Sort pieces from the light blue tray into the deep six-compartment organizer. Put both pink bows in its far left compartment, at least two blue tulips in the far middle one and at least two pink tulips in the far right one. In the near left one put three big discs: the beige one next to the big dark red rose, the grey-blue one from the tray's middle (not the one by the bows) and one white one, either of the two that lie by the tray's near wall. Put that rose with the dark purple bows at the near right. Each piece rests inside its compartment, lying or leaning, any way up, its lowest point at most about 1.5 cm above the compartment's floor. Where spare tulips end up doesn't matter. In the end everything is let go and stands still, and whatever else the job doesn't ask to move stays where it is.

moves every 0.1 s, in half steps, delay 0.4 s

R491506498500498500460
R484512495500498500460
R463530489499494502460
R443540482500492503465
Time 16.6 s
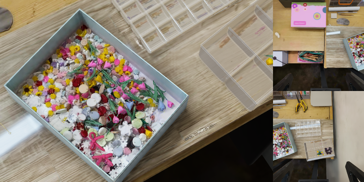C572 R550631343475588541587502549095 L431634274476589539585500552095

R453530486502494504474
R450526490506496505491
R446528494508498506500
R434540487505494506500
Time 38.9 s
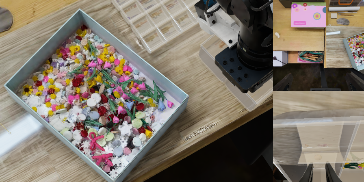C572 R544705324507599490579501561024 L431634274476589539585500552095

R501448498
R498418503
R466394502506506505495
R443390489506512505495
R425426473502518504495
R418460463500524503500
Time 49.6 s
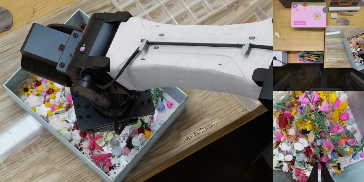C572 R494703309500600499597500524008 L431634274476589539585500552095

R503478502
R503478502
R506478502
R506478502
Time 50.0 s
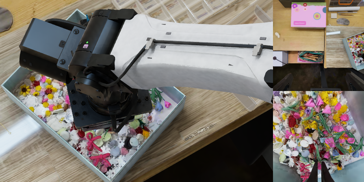C572 R492701310496600500597504524008 L431634274476589539585500552095

R506478502
R506478502
R506478502
R506482502
R509492502
R510502500
R511506498
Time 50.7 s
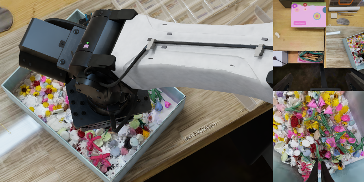C572 R492700310494600500597505524008 L431634274476589539585500552095

R511506498
R513506500
R513506500
R512506501
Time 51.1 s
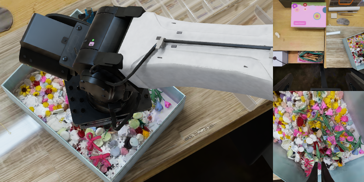C572 R491697310492600501597508524008 L431634274476589539585500552095

R513506500
R513506500
R512506501
R512506501
R512506501
R513506500
R513506500
R512506501
R512496501
R510484500
R510454503
R506422505
R527418518498496499500
R555430530496492495500
R577454531493488490500
R588478540490486487500
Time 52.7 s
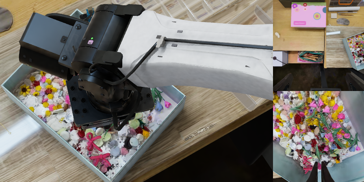C572 R492694310494600501597506524008 L431634274476589539585500552095

R586492538488480489500
R588500537487478487500
R568508519488480489500
R567510518487478490500
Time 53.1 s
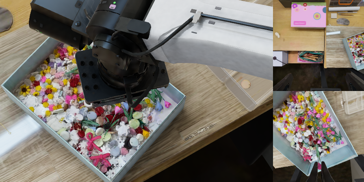C572 R496684313492600501597507525008 L431634274476589539585500552095

R573508523486478492500
R585506530486478492500
R567504524489482494500
R567506518488478493500
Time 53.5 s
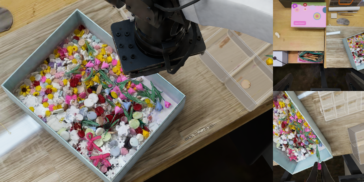C572 R508682322497600498595504530008 L431634274476589539585500552095

R570506521488476493500
R584508529486476492500
R570508521488482493500
R569508518486480492500
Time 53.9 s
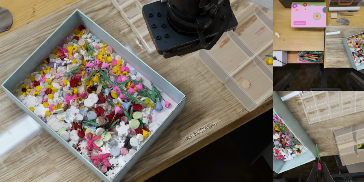C572 R519682328499600494594503535008 L431634274476589539585500552095

R573508520487478490500
R584508529486476489500
R567508524487482490500
R566508525487480490500
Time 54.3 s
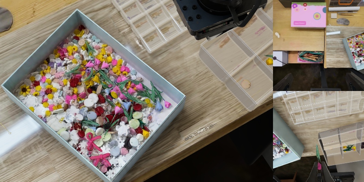C572 R528681333501600491591503540008 L431634274476589539585500552095

R568510529486478492500
R581510536484476491500
R567510528486482492500
R565514527484478491500
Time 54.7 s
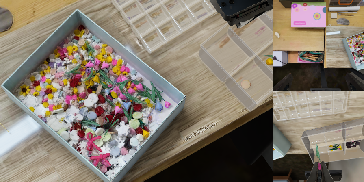C572 R539681338504599489589502546008 L431634274476589539585500552095

R568516527483476489500
R579518535482476491500
R566516525484482491500
R546542515485484493500
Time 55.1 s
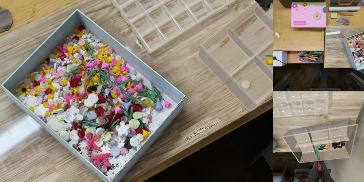C572 R548681344507599487586501551008 L431634274476589539585500552095

R528562506486486495500
R521580509487488497500
R519574505490492497500
R516566505491494498500
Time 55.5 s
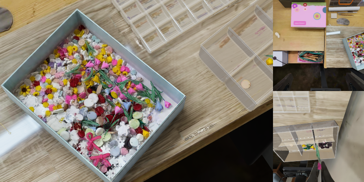C572 R558682350511598484583500556008 L431634274476589539585500552095

R512558504494496498500
R507556500493496500500
R507556498491498498500
R508550496491498498500
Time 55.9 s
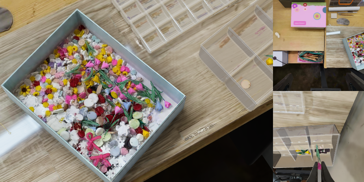C572 R560690351513597482580500560008 L431634274476589539585500552095

R508546496491498498500
R509544492491498498500
R509542492491498498500
R508540489491498498500
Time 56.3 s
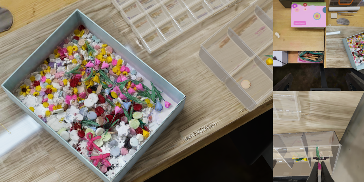C572 R560695352513598483580500561008 L431634274476589539585500552095

R510538490490498497500
R508534489490498497512
R508532489488498499512
R510528487488498499509
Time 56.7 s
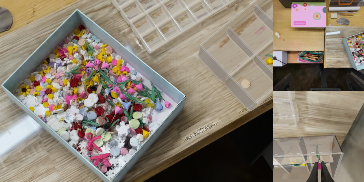C572 R560698353513598484580500561008 L431634274476589539585500552095

R509524484488498499500
R509524484488498499500
R509524484488498499500
R509524484488498499500
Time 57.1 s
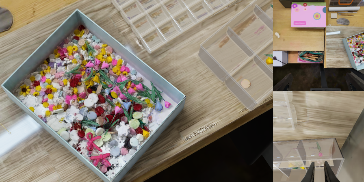C572 R560700354513598484579499561019 L431634274476589539585500552095

R509524484488498499500
R509524484488498499500
R509522484490498497500
R507512490493498500500
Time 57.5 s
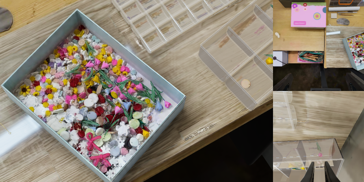C572 R560700354513598484579499561020 L431634274476589539585500552095

R504504495
hold
hold
hold
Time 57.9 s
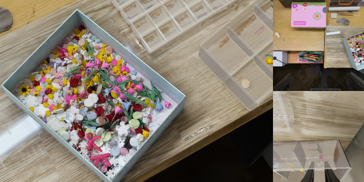C572 R560702352514597480579501561020 L431634274476589539585500552095

hold
R500490500
R500480500
R498448499
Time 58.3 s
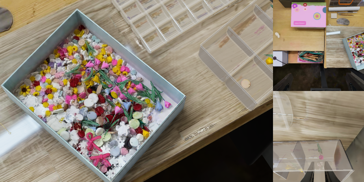C572 R561703352514597480579502562020 L431634274476589539585500552095

R498418499
R471404488507502508500
R445398470512502517500
R424420455515504524500
R406448448515504529500
R402476443514508531500
R429490464509510524500
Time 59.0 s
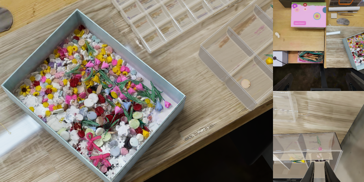C572 R560695352514597480579502562020 L431634274476589539585500552095

R425488476515510527500
R417486480520510530500
R405484470522510534500
R419480481518508529500
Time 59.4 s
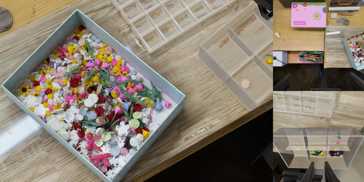C572 R549688344504599486577506563020 L431634274476589539585500552095

R418478488520510530500
R414482484520510530500
R402484470520510533500
R419480481517508531500
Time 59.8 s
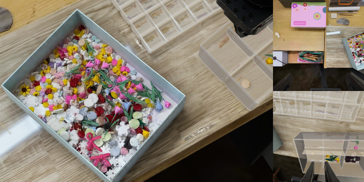C572 R541689338495599490577510563020 L431634274476589539585500552095

R418478485517510533500
R414478484519510535500
R401478475521510536500
R418474483516508532500
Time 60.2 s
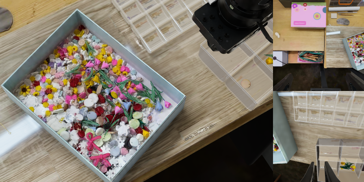C572 R529689332484599498576514563020 L431634274476589539585500552095

R416472489517510533500
R411472488519512537500
R398474475522510540500
R418470485519508535500
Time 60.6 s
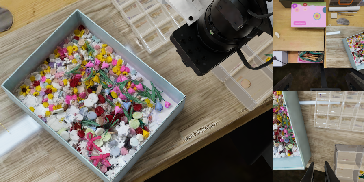C572 R519689327474597504575517563020 L431634274476589539585500552095

R416464494521512536500
R409462494522512537500
R398464482524512541500
R416464489519510535500
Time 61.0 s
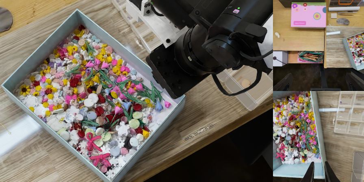C572 R509690321464593509574523564020 L431634274476589539585500552095

R415468496519512537500
R414472497522514540500
R411482488522512540500
R426482491517510533500
